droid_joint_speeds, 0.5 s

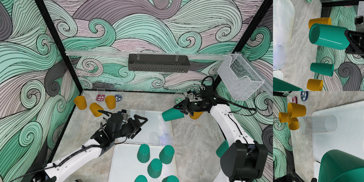R joints 0 105 95 -53 -49 25, 422 -179 230, 31 75 -58, -5 -60 -80, 8. L joints -34 77 47 7 23 -76, 306 18 221, 49 -81 -34, 11 -33 94, 92. Camera -46 39 852, 69 3 -72, 5 -100 1

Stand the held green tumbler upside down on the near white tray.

[0.03, -0.46, -0.83, 1.42, -0.40, 1.23, 1.00, 0.06, 0.13, -0.12, 0.57, 0.09, -0.33, 0.00]
